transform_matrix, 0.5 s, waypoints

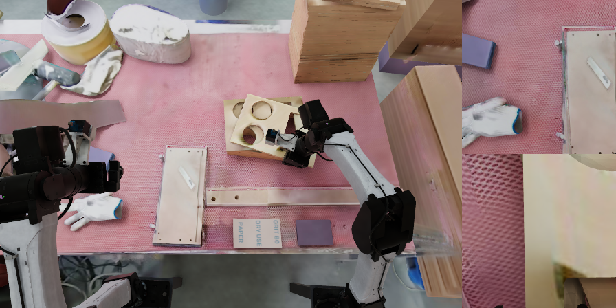R 423 -133 74, 8 31 -95, 96 -28 -1, 50. L 274 352 293, 45 -1 -89, 1 -100 2, 95. Camera 77 40 917, 38 1 -93, 4 -100 1
right matrix: 0.270 0.959 0.084 0.423 0.907 -0.282 0.312 -0.133 0.323 -0.008 -0.946 0.074; gripper: 0.050
left matrix: 0.894 0.006 0.449 0.274 0.013 -1.000 -0.012 0.352 0.449 0.016 -0.894 0.293; gripper: 0.095

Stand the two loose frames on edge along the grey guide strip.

right matrix: 0.272 0.959 0.084 0.423 0.906 -0.284 0.313 -0.132 0.324 -0.009 -0.946 0.069; gripper: 0.049
